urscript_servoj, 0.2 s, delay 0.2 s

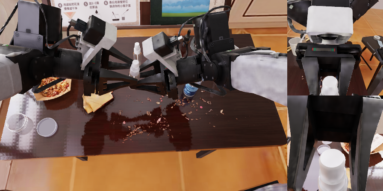R joints 13 92 48 -9 -73 -52, 273 6 157, -6 97 -23, 100 5 -2, 25. L joints -11 86 49 -12 75 44, 270 13 194, -3 -98 -21, -100 1 9, 41. Camera 49 -2 551, 42 -2 -91, -3 -100 2
servoj([0.2355, 1.6142, 0.8316, -0.1584, -1.2763, -0.9116]) # right
rq_move(187) # right
servoj([-0.1974, 1.4970, 0.8495, -0.2181, 1.3071, 0.7630]) # left
rq_move(143) # left

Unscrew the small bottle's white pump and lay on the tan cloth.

rq_move(217) # right
servoj([-0.2006, 1.4822, 0.8472, -0.1736, 1.2809, 0.7726]) # left
rq_move(160) # left
